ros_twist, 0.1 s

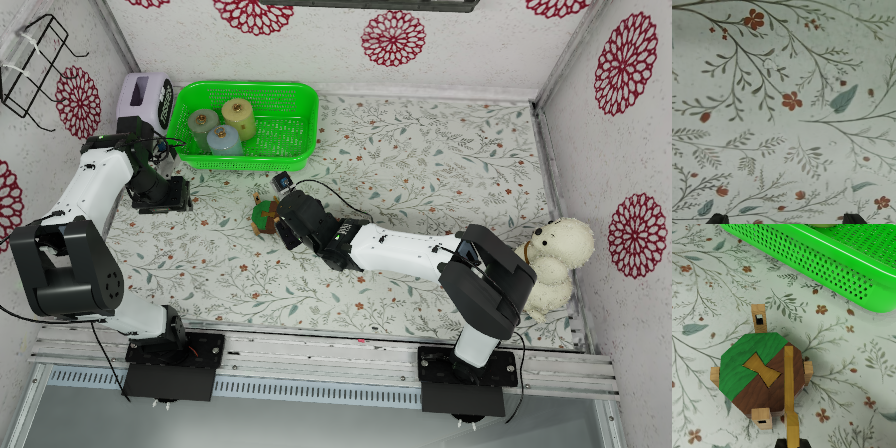R 274 85 141, 63 50 -59, 63 -78 1, 5. L 281 333 123, 14 -11 -98, 7 -99 12, 55. Camera -164 -44 912, 48 3 -88, 6 -100 0

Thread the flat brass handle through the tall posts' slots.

right_twist: {linear: {x: -0.004, y: 0.006, z: 0.003}, angular: {x: 0.01, y: -0.03, z: 0.02}}
right_gripper: {position: 0.000}
left_twist: {linear: {x: 0.000, y: 0.000, z: 0.000}, angular: {x: -0.01, y: 0.02, z: 0.03}}
left_gripper: {position: 0.055}
